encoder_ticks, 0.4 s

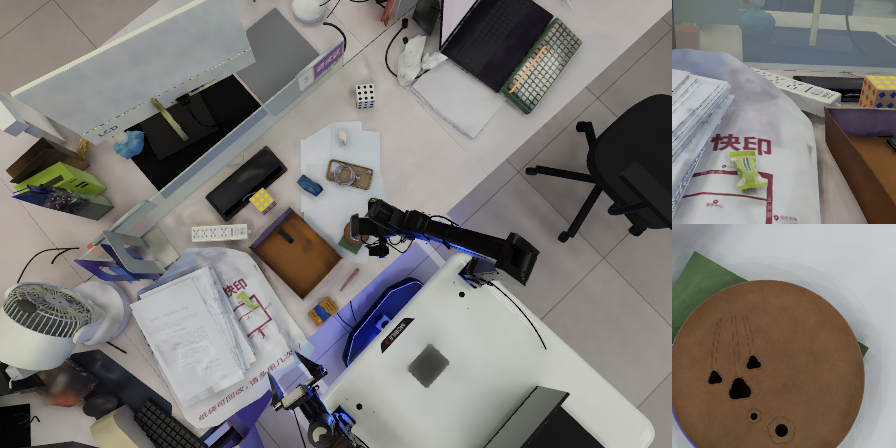R joints 17 89 55 -31 -10 -24, 326 -169 67, 30 29 -91, 69 -72 -1, 87. L joints -3 1 1 -2 7 -3, 241 264 171, 98 -18 -5, -18 -98 6, 88. Camera 307 0 1279, 9 -10 -99, -73 -69 0
2238,3066,2672,1700,1935,1771,87,2017,2061,2064,2030,2130,2013,88

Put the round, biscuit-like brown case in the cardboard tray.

2252,3131,2670,1771,1942,1785,88,2017,2061,2064,2030,2130,2013,88
